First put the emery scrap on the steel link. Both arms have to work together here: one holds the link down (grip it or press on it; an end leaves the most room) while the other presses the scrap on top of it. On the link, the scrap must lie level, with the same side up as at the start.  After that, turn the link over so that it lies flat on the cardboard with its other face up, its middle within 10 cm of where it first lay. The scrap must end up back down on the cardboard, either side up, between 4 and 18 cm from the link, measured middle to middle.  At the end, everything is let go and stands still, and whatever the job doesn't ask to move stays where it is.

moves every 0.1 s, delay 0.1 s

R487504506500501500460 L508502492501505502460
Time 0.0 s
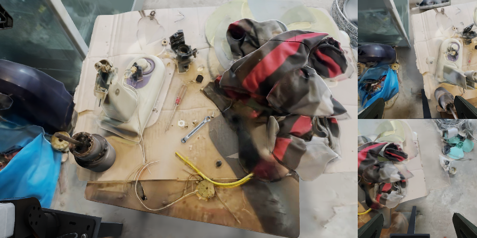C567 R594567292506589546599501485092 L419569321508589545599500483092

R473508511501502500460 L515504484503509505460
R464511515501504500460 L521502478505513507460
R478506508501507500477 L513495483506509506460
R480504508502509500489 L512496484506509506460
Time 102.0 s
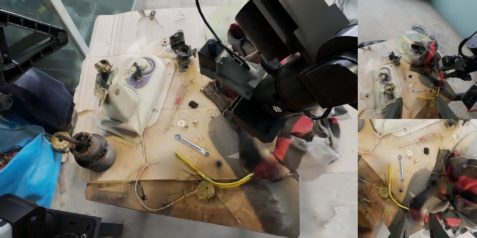C567 R516602295473594522561499580030 L459556301568551553573465441044

R512493494
R511494494
R512493494
R512493494
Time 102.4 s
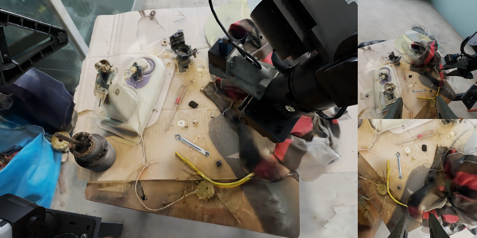C567 R519601295473594522561499580030 L459556301568551553573465441044

R509493494
R506493495
R504493496
R503494496
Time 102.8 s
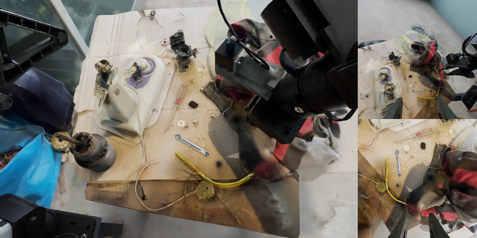C567 R521601294473594522560499580030 L459556301568551553573465441044

R503494496
R503494496
R503494496
R503494496
R502494497
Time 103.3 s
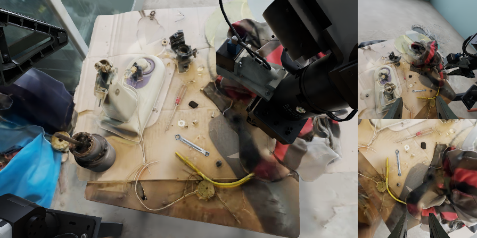C567 R521601294473594521560499580030 L459556301568551553573465441044

R501496498
R501499499
hold
hold
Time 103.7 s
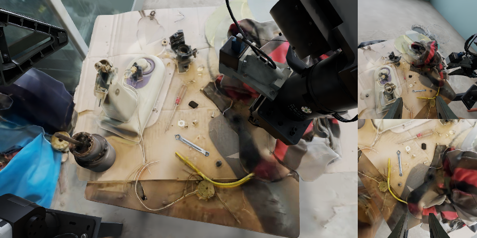C567 R522600293471593522560500580030 L459556301568551553573465441044

hold
hold
hold
hold
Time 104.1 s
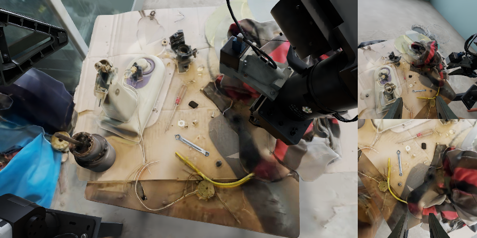C567 R522600293471593521561500580030 L459556301568551553573465441044

hold
hold
hold
hold
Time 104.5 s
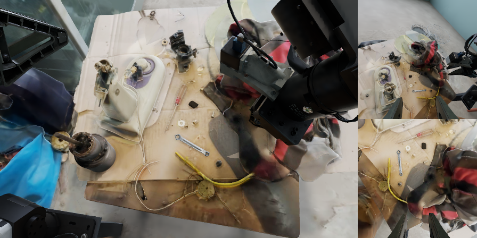C567 R522600293471593521561500580030 L459556301568551553573465441044

hold
hold
hold
hold
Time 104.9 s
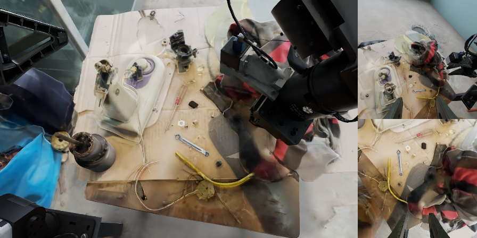C567 R522600293471593521561501580030 L459556301568551553573465441044

done
